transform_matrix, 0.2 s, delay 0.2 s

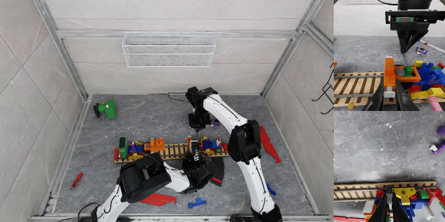R 425 -98 88, 1 -1 -100, 4 -100 1, 10. L 314 -57 78, 97 3 -26, 4 -100 0, 21. Camera -120 65 888, 64 -1 -77, 0 -100 1
right matrix: 0.999 0.037 0.010 0.425 0.037 -0.999 -0.009 -0.098 0.009 0.009 -1.000 0.088; gripper: 0.010
left matrix: 0.258 0.036 0.966 0.314 0.011 -0.999 0.034 -0.057 0.966 0.002 -0.258 0.078; gripper: 0.021

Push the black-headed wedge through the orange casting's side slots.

right matrix: 0.999 0.043 -0.028 0.416 0.042 -0.999 -0.018 -0.100 -0.029 0.017 -0.999 0.086; gripper: 0.005
left matrix: 0.258 0.035 0.965 0.314 0.011 -0.999 0.034 -0.057 0.966 0.002 -0.259 0.078; gripper: 0.010
